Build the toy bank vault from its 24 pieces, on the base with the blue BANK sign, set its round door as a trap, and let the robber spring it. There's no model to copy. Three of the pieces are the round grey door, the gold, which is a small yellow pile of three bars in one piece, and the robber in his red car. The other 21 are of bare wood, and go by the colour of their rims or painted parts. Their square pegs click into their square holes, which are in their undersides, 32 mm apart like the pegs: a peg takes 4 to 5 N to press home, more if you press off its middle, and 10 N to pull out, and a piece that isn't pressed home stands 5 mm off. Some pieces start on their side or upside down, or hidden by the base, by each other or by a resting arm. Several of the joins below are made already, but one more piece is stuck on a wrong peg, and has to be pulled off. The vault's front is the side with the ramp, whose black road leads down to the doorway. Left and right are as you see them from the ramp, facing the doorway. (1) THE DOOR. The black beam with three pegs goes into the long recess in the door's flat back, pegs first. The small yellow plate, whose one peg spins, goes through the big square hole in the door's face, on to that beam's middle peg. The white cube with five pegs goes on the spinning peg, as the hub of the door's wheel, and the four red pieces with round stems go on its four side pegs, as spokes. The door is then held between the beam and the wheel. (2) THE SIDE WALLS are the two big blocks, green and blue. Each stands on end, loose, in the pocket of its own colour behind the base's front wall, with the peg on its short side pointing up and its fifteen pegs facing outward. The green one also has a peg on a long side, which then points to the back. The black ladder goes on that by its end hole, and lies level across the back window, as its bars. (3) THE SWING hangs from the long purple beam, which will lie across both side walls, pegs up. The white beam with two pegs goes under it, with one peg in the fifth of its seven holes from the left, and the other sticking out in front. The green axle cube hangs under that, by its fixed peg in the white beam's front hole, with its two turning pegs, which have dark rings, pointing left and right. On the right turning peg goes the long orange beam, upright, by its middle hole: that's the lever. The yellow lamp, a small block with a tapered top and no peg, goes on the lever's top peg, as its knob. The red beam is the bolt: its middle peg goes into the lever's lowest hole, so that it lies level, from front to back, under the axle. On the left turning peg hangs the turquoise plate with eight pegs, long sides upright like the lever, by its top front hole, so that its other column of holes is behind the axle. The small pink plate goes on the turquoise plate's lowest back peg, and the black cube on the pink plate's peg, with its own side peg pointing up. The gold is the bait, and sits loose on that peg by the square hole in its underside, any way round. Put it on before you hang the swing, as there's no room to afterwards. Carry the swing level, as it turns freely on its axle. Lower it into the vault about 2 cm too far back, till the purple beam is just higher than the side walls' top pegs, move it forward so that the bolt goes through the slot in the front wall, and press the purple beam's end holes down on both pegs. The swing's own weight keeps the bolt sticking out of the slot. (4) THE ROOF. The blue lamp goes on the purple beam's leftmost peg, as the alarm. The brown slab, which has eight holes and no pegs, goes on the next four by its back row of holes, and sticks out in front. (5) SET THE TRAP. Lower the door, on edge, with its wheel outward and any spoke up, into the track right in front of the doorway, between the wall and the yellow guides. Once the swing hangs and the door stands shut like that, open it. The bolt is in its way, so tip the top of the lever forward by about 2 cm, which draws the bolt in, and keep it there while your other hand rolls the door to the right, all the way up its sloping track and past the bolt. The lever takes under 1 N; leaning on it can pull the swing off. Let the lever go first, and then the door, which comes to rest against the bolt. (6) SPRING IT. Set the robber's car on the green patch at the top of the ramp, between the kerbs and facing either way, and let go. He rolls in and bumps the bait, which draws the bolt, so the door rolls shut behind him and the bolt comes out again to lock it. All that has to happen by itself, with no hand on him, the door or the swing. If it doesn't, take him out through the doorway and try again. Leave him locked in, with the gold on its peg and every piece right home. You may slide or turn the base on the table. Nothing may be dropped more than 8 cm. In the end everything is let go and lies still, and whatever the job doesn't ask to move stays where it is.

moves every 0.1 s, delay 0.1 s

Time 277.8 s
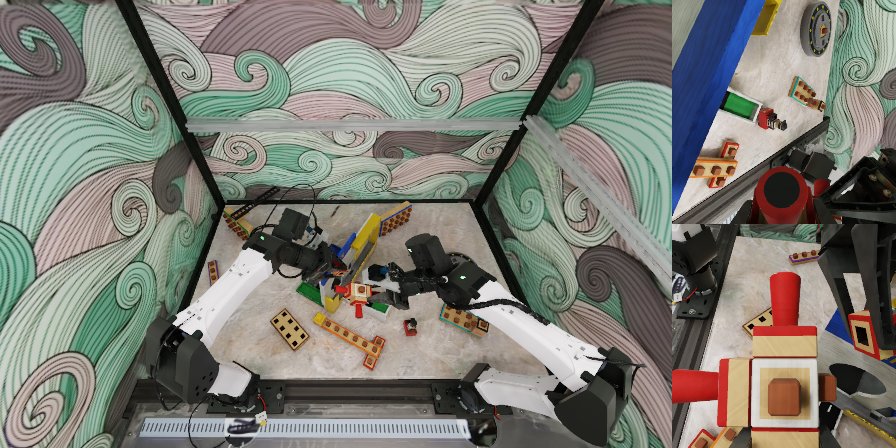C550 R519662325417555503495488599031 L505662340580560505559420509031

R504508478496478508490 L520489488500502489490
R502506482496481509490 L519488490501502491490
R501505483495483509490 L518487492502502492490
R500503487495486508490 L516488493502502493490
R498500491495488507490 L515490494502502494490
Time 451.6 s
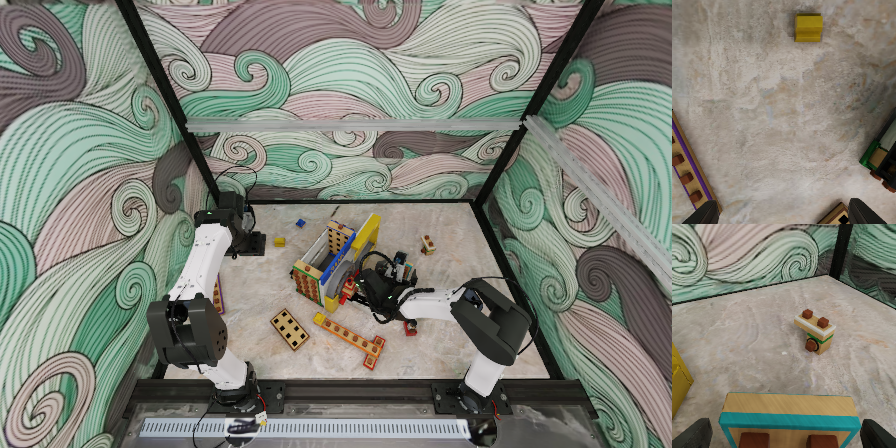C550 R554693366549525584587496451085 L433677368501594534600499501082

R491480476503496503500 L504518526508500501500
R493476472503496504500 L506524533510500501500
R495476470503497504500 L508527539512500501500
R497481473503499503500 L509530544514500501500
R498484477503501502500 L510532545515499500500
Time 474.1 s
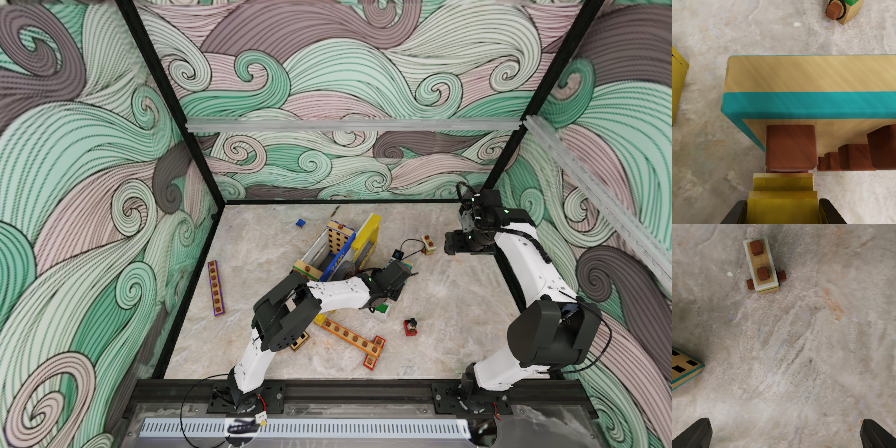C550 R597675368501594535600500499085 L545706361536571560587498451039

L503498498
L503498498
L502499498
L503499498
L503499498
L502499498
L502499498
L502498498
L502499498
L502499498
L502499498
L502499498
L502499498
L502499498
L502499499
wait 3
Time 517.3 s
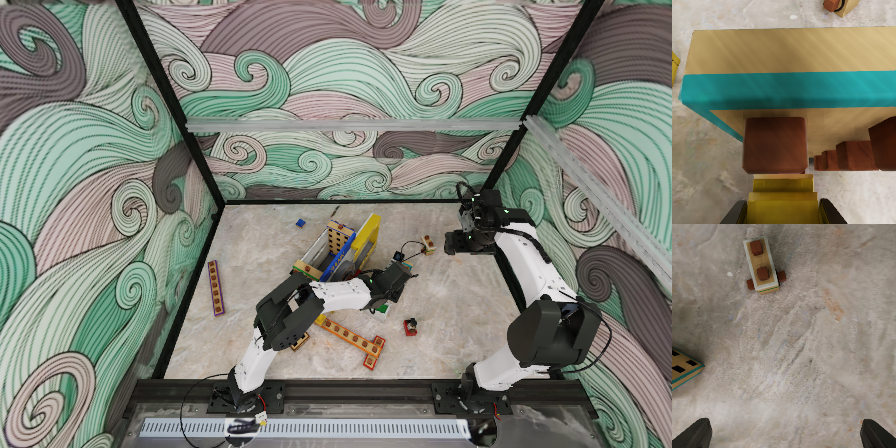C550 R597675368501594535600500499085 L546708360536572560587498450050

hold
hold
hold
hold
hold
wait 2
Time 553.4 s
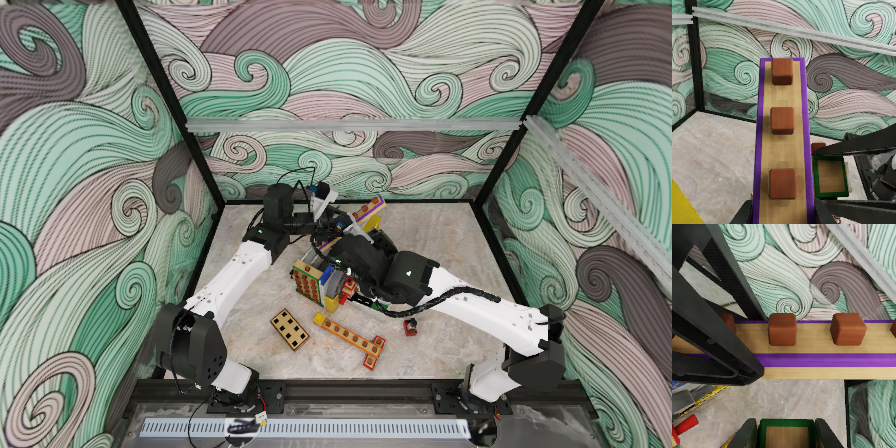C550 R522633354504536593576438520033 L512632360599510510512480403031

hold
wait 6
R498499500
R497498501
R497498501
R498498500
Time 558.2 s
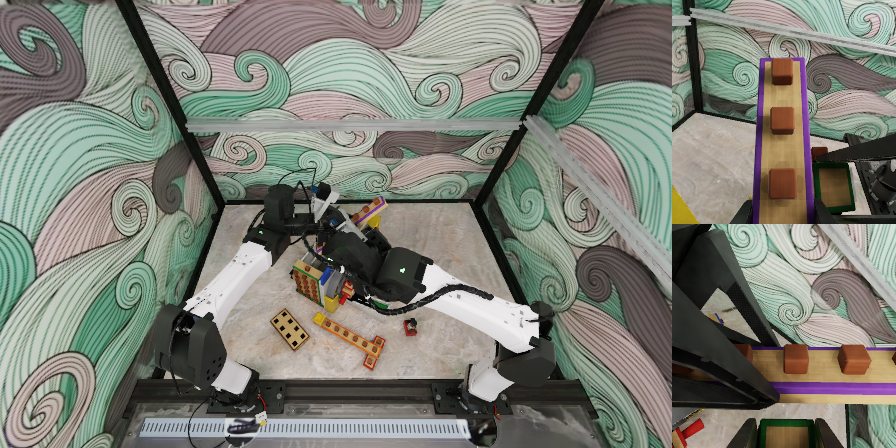C550 R518631354504536593575437521033 L512631359599510510511481403031

R501498500
R501497500 L499501501
R501497500 L499502501
R501497500
R501497500
R501497500
R501497500
R501497499
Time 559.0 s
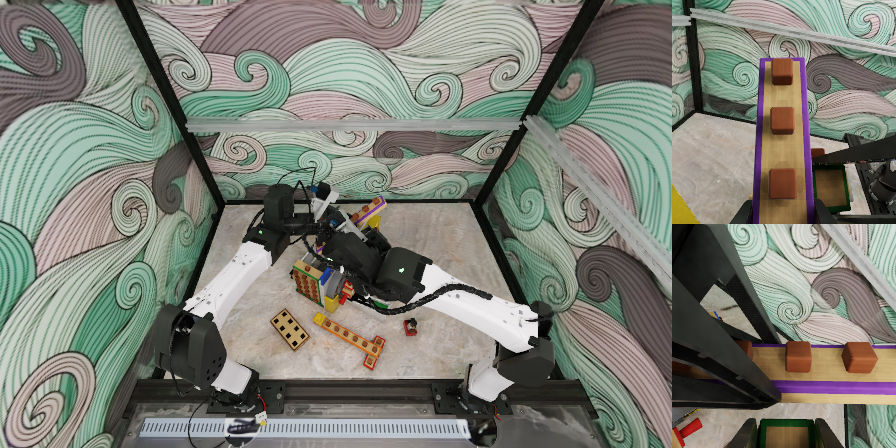C550 R518631354504535593575437521033 L512631359599510510512481403031

R501498499
R503500499
R505503499
R506505499
R507503499500500501490
R509501501
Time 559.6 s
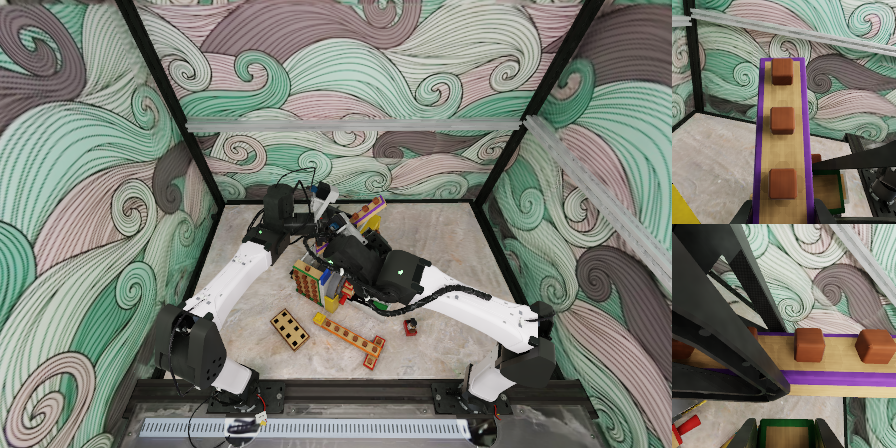C550 R519634354505536593574436521033 L512631359599510510512481402031

R512502503
R510500502
R508499501501499503490
R505499501501498504490
R505501501500498503490
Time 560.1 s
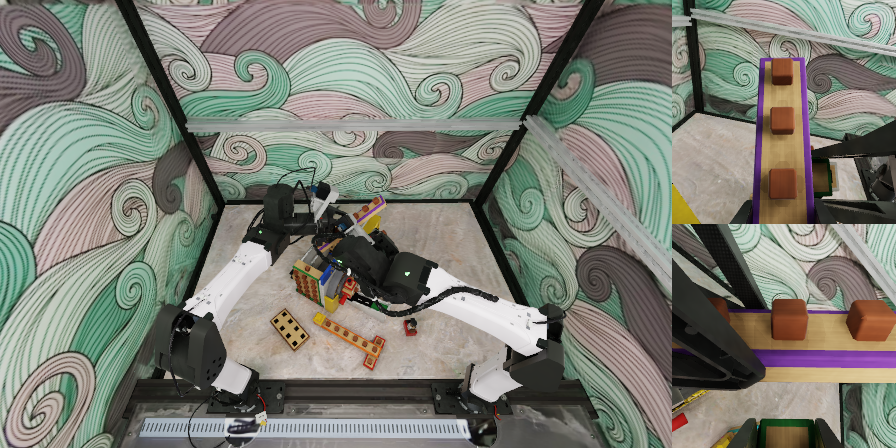C550 R524636355507535593574435519033 L512631359599510510512481402031

R503499501500498503490
R502498501500498503490
R502500500500498503490
R504501501500498503490
R504501501500498503490
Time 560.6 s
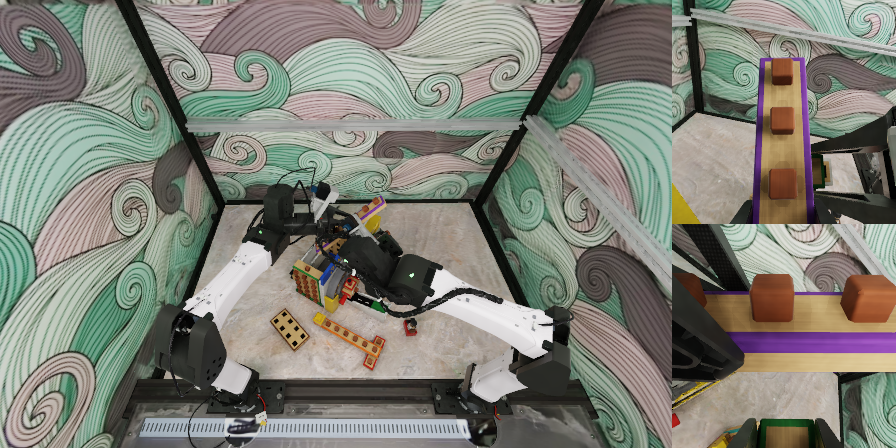C550 R527637356508534594574435518033 L512631359599510510512481403031

R502499500500498503490
R499497499500497503490
R497497499500497503490
R497498499499497503490
R498498498499498503490
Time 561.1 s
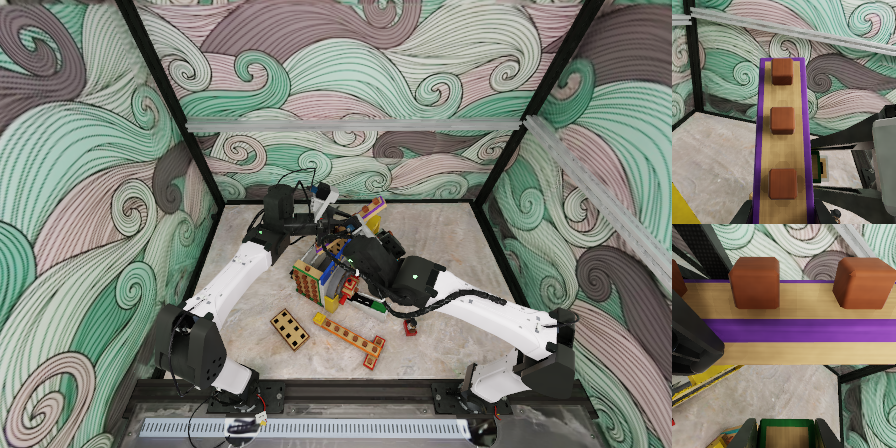C550 R528638357507534594575436517033 L512632359599510510512481403031

R498497498499498502490
R498497498499498502490
R498497498499498502490
R498497498499498502490
R498497498499498502490
R498497498499498502490
R498497498
R499497498
R500496498
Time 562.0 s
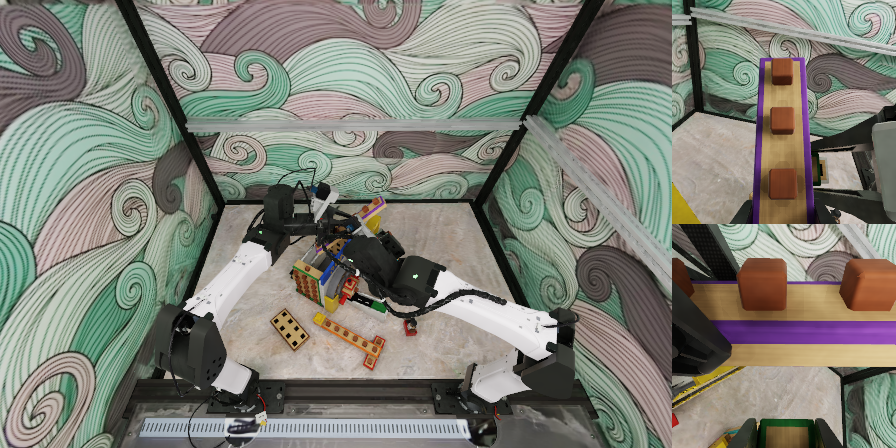C550 R528638357506535594575436519033 L512632359599510510512481403031

R500496499
R500497499
R500497500
R500498500
R500498500
R499496498
R497495497
R495494496
R494495496
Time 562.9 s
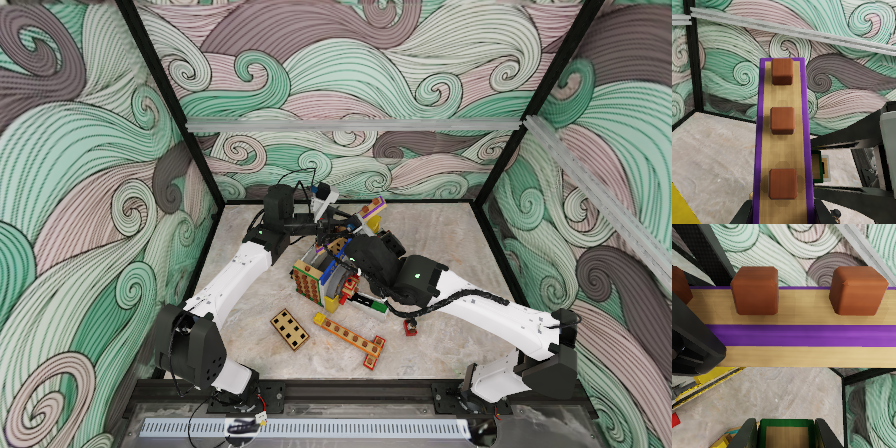C550 R528637356505535594575437519033 L512632359599510510512481403031

R493498496
R492500496
R492503497
R491504497
R492503498500502497490
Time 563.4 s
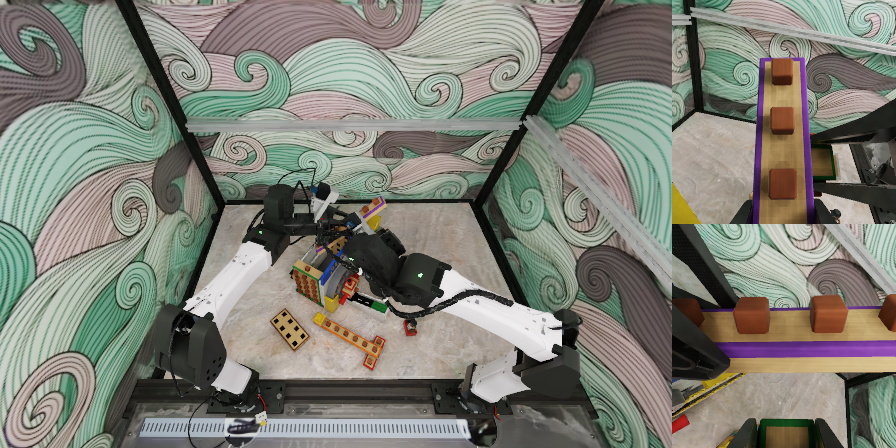C550 R526633354503535594577439520033 L512632359599510510512481403031

R492502498500502498490
R492502498500502498490
R492502497500502497490
R494504498500502497490
R496506499500502497490
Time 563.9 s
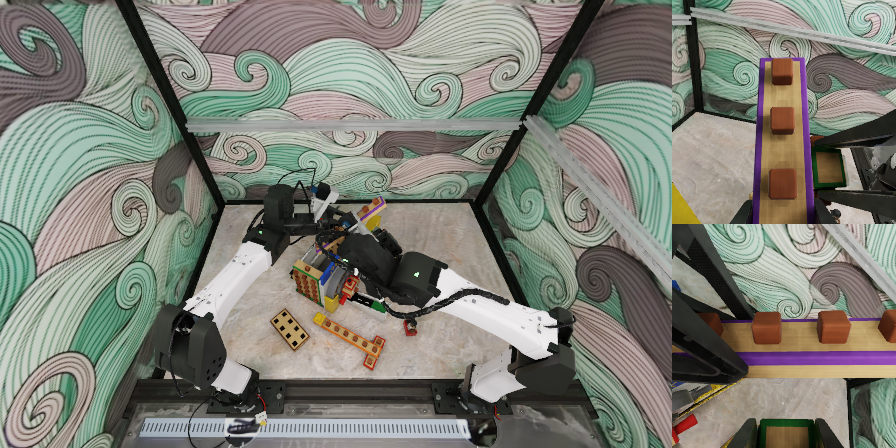C550 R523632353502536593577440521033 L512632359599510510512481403031

R498506501500502497490
R498506501501502497490
R497505501501502497490
R497505501501502497490
R497505501501502497490
R497505501501502497490
R497506501501502497490
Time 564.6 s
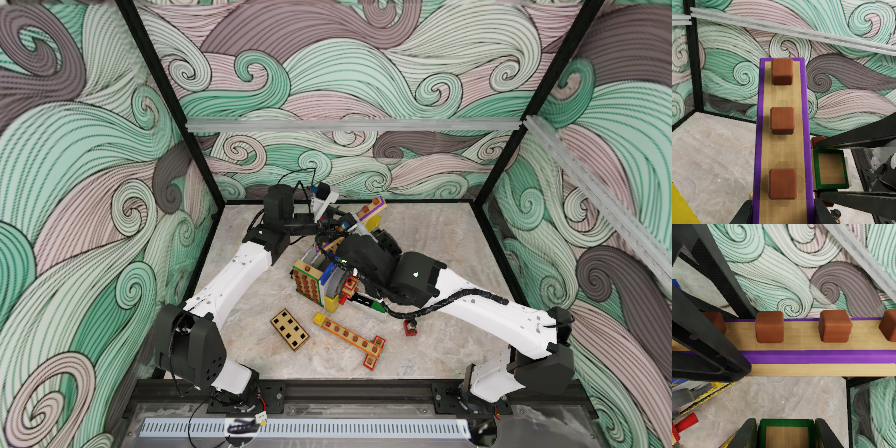C550 R523632353503535593577439520033 L512632359599510510512481403031

R497505501
R498504501
hold
hold
hold
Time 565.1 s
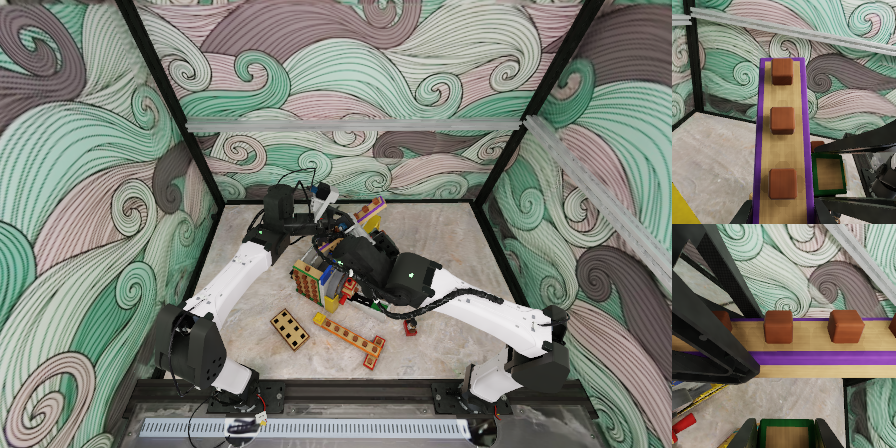C550 R523633353504535594576438520033 L512632359599510510512481403031

R499502500
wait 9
R499499500
R497498500
R497498500
R498497500
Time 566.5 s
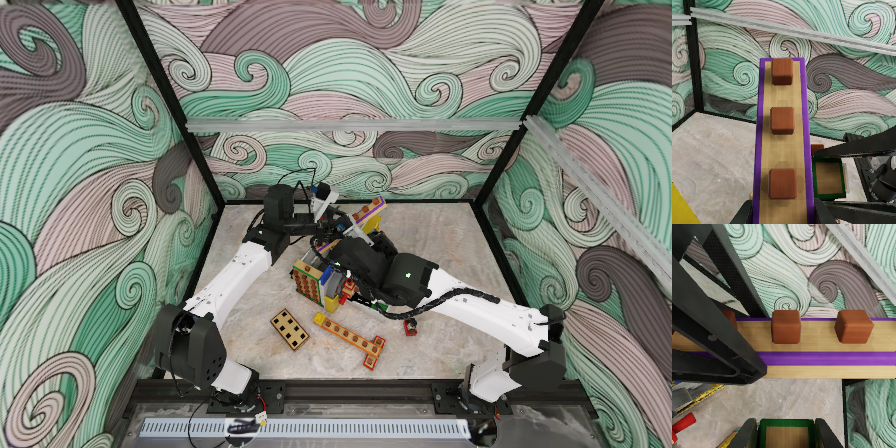C550 R522634353505535594575437519033 L512632359599510510512481403031

R500497500
R501497500
R500497500
R500498500
R500498500
R500498500
R500497500
R500498500
R500498500
R500498500
R500498500
R500498500
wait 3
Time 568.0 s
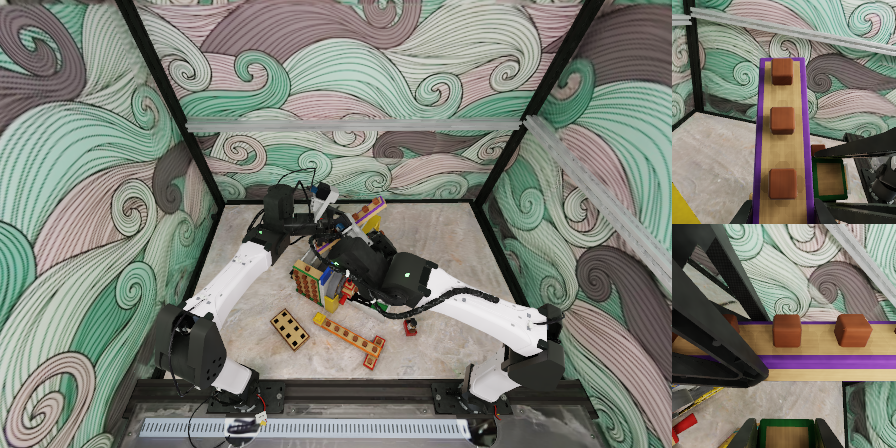C550 R522633353505535594576437519033 L512632359599510510512481403031

hold
hold
R500499500
R499498500
R499498500
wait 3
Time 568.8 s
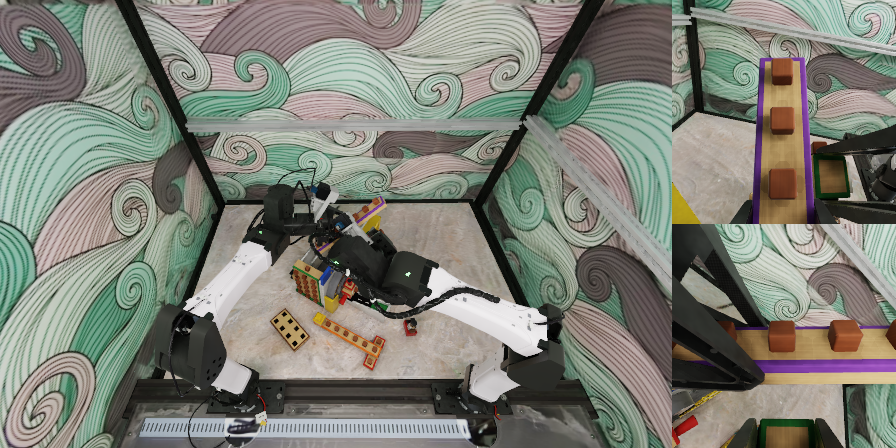C550 R521632353505534594576438519033 L512632359599510510512481403031

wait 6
R499499501
R498498501
R497497501
R498497500
R496493500501499502490 L501504500498501500490
R495490499502499504490 L502508500496501501490
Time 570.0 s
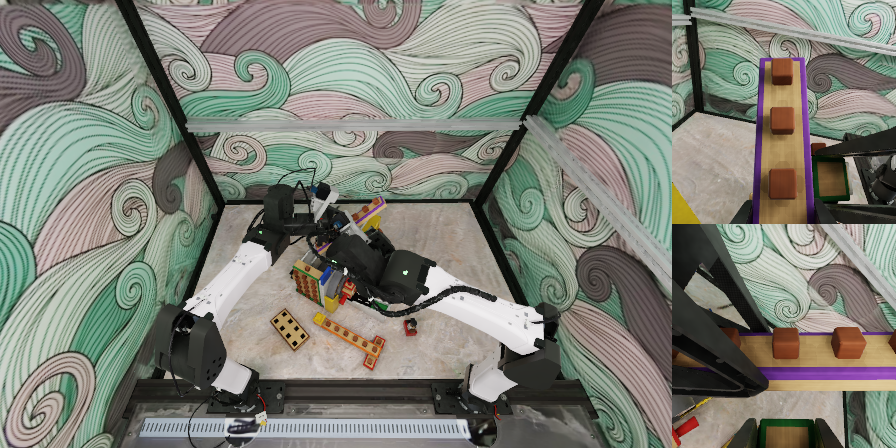C550 R520631353505535594576438519033 L512632359599510510512481403031

R493487499502499506490 L503512499495501502490
R492486500503499508490 L503515499493501502490
R491486500503499509490 L504519498491501503490
R491486500504499509490 L505522499490502503490
R490484500504498510490 L505522499490502504490
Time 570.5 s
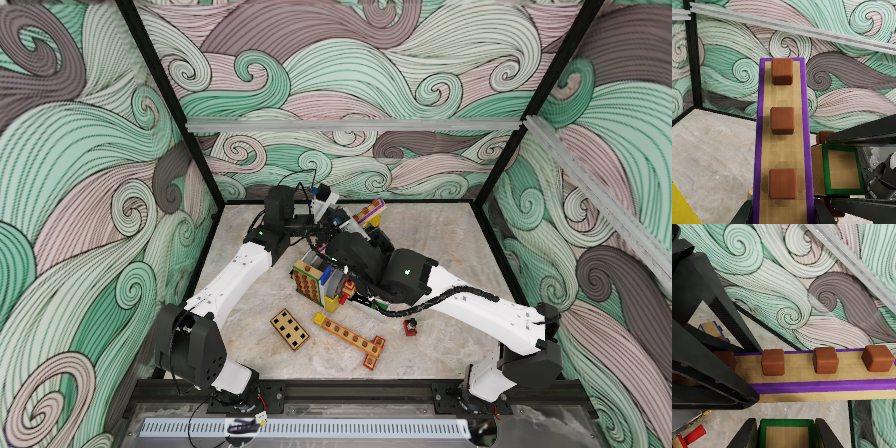C550 R518627353502532595579442518033 L512634359599511510512478403031

R489482501504498511490 L505523499490502504490
R492486501503499509490 L504518497491501503490
R494489501502499507490 L504513497494501502490
R498501501500499501490 L503503497498501500490
R501508501498500496490 L502495498501501499490
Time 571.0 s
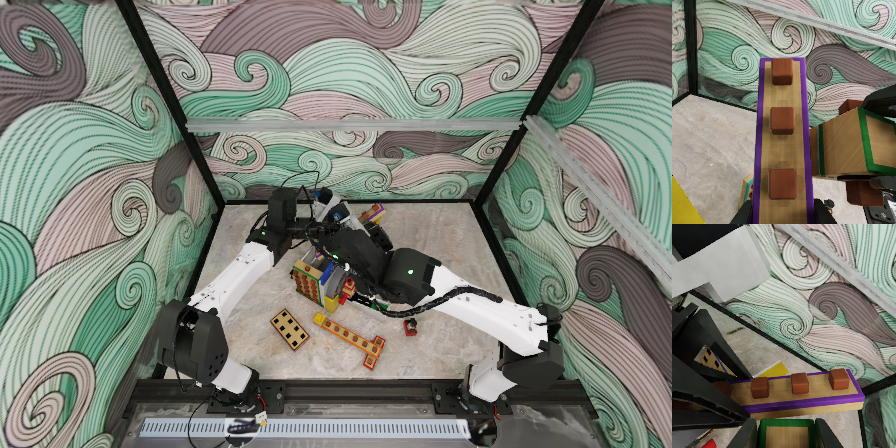C550 R517624353499530595583447517033 L512638360599514509512473405031

R503512501497500494490 L501491498503501499490
R503512501497500494490 L501491498503501499490
R504512502497500494490 L500488498504500498490
R505512502497501494490 L500485498505500498490
R506513502497501493490 L500483498506500497490
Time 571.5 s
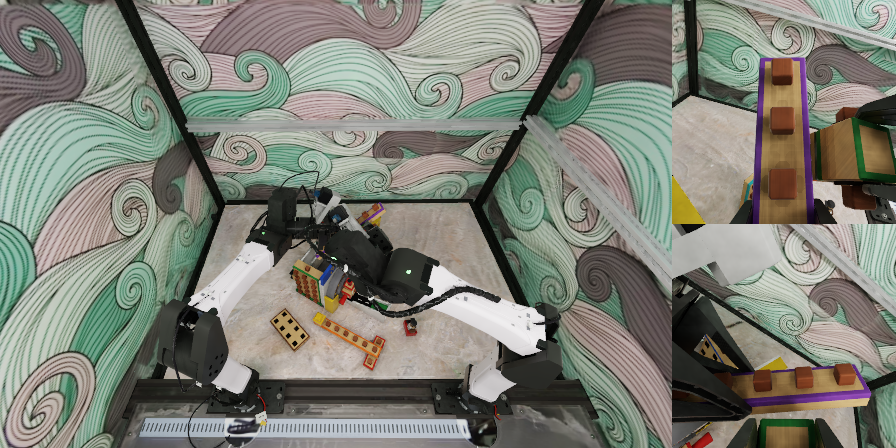C550 R517626353501532595580444518033 L512637360599513509512474404031

R506514502497501493490 L500481497506500497490
R507514502497501493490 L499479497507500497490
R506513502497501493490 L499480497506500498490
R505512502498501494490 L499482496505500498490
R504510503498501496490 L499482496504500498490
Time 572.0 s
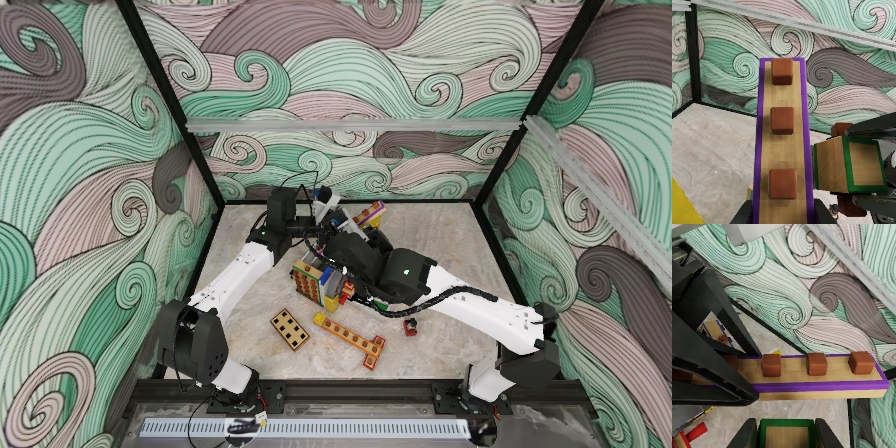C550 R518628352502534594577440520033 L512636360599512509512477403031

R504508503499501497490 L499482496504500498490
R504507503499501497490 L499482496504500498490
R504507503499501497490 L499483497504500498490
R504507503 L499483496504500498490
R504507503 L499484497504500498490
R504507503 L499486497503500499490
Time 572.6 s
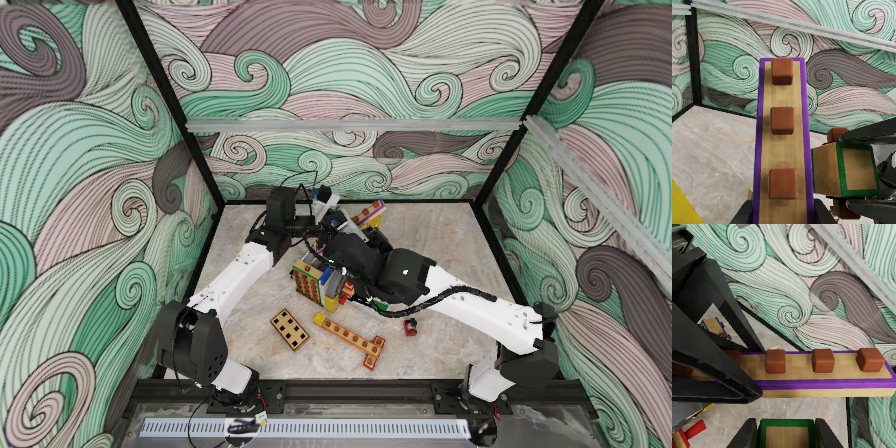C550 R518629352503534594577439520033 L512635360599511510512479403031

R504507503 L499488498
R504507503 L499488498
R503505502 L499490498
R502502501 L499491498
L499491498
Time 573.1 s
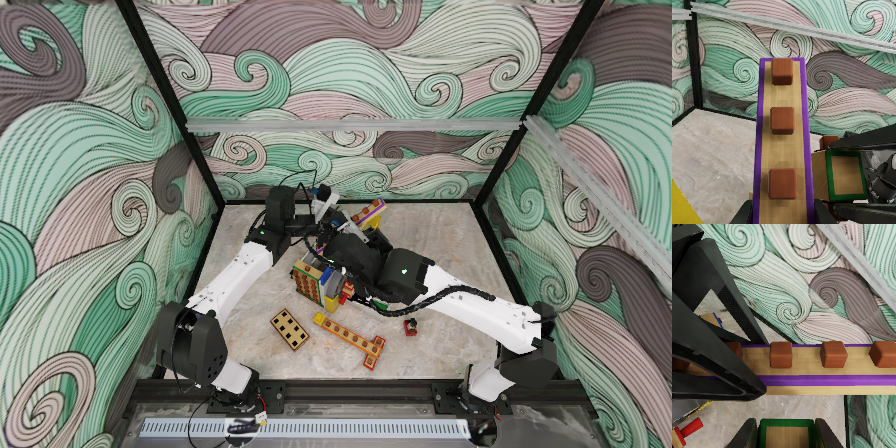C550 R519630353504535594576438520033 L512634360599511510512480403031

L499491498
L499491498
L499492498
L499492498
L499493498
L499494498
L499495498
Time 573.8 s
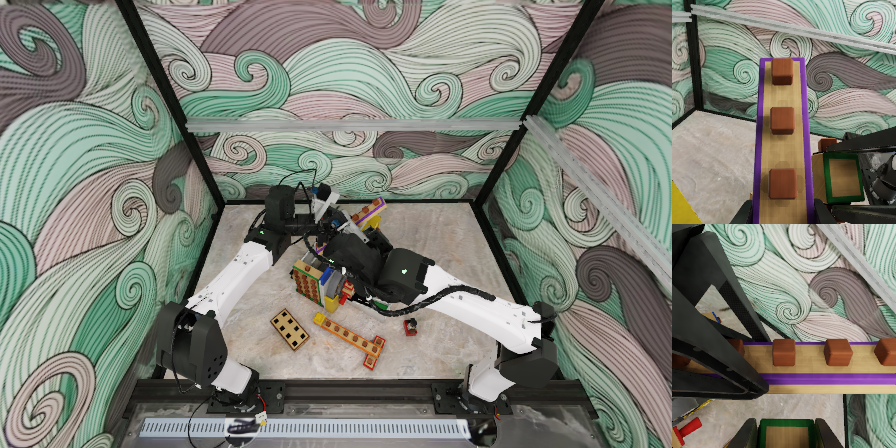C550 R519630353504535594576438520033 L512633360599510510512480403031

L499496498
L500498499
L500499500
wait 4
R499498495
R499496490
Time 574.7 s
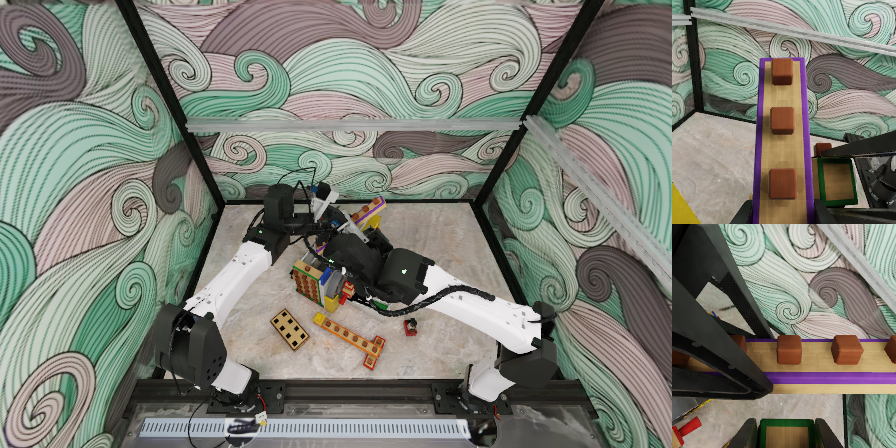C550 R519630353505535594575437520033 L512631359599510510512481403031

R499494485
R498491481
R509494487499502506490
R521499495498504508490
R530504502496506510490
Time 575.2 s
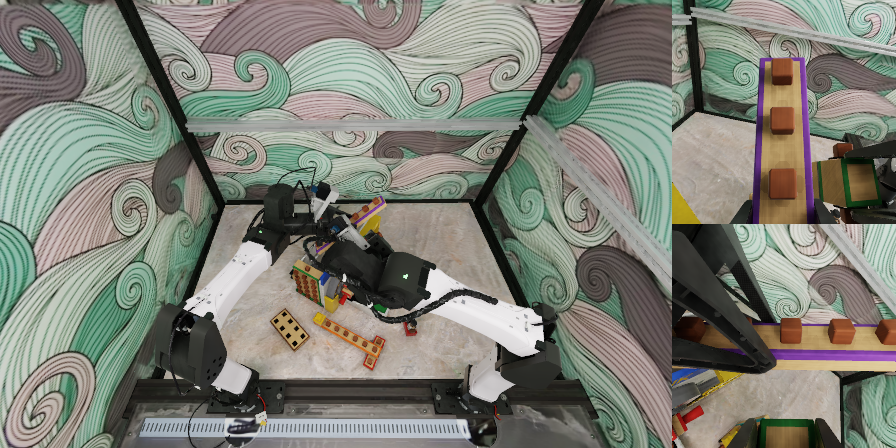C550 R521630349506536593575437520033 L512631359599510510512481403031

R536505504496506512490
R534504504496504515490
R530507503496503515490
R525507503497502517490
R522508504498502517490
